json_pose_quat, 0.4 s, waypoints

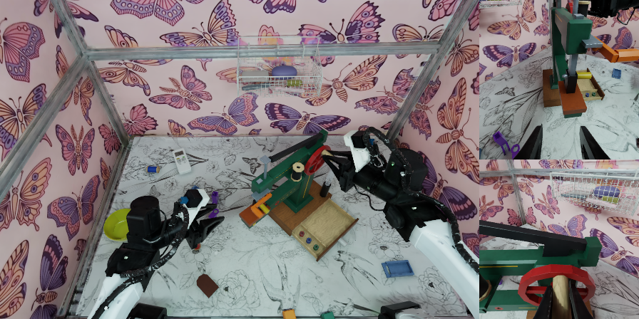R 358 -156 323, 76 63 -18, 64 -77 0, 15. L 235 140 250, 51 -82 -25, -85 -53 1, 38. Camera -108 70 880, 64 1 -77, 0 -100 -2
{"right": {"position": [0.358, -0.156, 0.323], "rotation": [0.218, -0.723, -0.260, -0.602], "gripper": 0.015}, "left": {"position": [0.235, 0.140, 0.250], "rotation": [0.300, 0.694, -0.381, 0.532], "gripper": 0.038}}

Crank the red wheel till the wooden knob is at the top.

{"right": {"position": [0.354, -0.153, 0.324], "rotation": [0.216, -0.722, -0.260, -0.604], "gripper": 0.038}, "left": {"position": [0.234, 0.140, 0.249], "rotation": [0.298, 0.695, -0.380, 0.533], "gripper": 0.037}}
